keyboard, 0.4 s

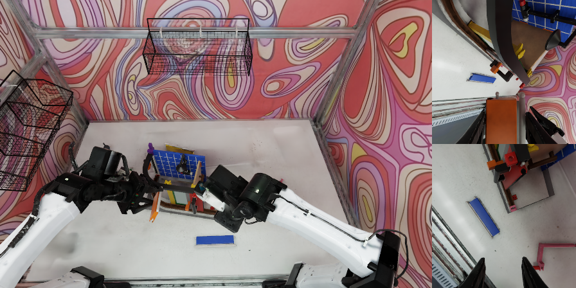R 31 666 294, -20 94 28, 50 -15 85, 37. L -183 656 342, 66 71 23, 50 -65 57, 43. Camera 872, 0 77 64, 100 0 0

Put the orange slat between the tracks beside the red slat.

R> a47 r26 w4 i5 e7 j6 x5 L> a7 r10 w8 k6 q8 l3 x43
